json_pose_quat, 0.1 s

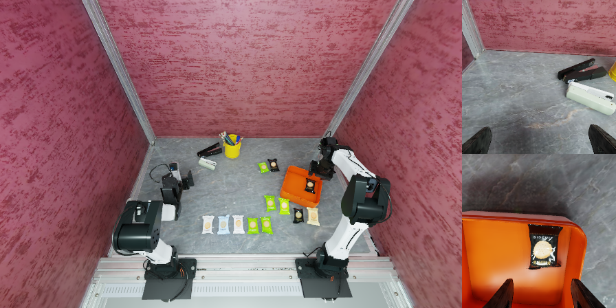R 388 -366 101, 17 -5 -98, -35 -93 -1, 54. L 397 314 115, 96 5 -28, 7 -100 5, 92. Camera -131 74 893, 64 -1 -77, -1 -100 1
{"right": {"position": [0.388, -0.366, 0.101], "rotation": [0.012, 0.980, -0.180, 0.088], "gripper": 0.054}, "left": {"position": [0.397, 0.314, 0.115], "rotation": [0.001, 0.799, 0.042, 0.600], "gripper": 0.092}}

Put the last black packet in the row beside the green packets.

{"right": {"position": [0.389, -0.363, 0.094], "rotation": [0.017, 0.978, -0.175, 0.108]}, "left": {"position": [0.397, 0.315, 0.115], "rotation": [0.001, 0.799, 0.043, 0.600]}}
